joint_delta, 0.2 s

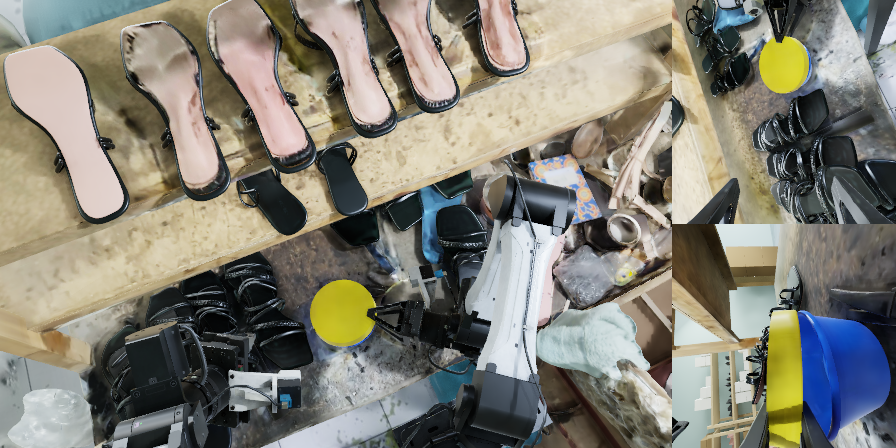R joints -39 172 38 46 -80 4, 228 -151 89, 63 76 -18, -14 -12 -98, 22. L joints -9 66 24 -25 26 106, 208 73 289, 28 -49 -82, -79 37 -49, 68. Camera 60 4 1056, 35 -16 -92, -41 -91 0

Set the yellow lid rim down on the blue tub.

R500503502516510507495 L500500500500500500501
